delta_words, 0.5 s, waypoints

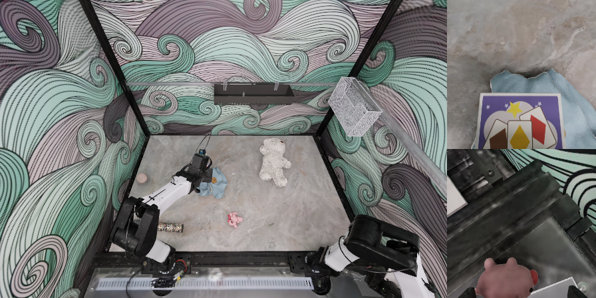R 601 842 73, 39 79 48, 81 -5 -59, 66. L -96 767 496, 9 75 66, 99 -1 -12, 55. Camera 881, 0 76 64, 100 0 0

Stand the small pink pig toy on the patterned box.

R left 2 down 11 away 8 tipaway 3 close 1 L right 78 up 25 near 19 tipaway 3 cw 1 close 5
